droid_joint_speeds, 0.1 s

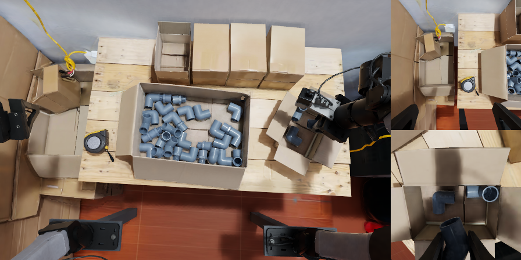R joints -9 98 80 -69 -10 -71, 320 -326 101, 5 19 -98, 88 -47 -4, 32. L joints 11 76 100 -83 6 10, 280 352 301, 50 0 -86, 0 -100 0, 92. Camera 154 -2 753, 21 0 -98, 3 -100 0

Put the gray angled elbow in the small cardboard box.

[-0.15, 0.23, -0.02, 0.22, -0.26, -0.23, 0.73, 0.00, 0.00, 0.00, 0.00, 0.00, 0.00, 0.00]
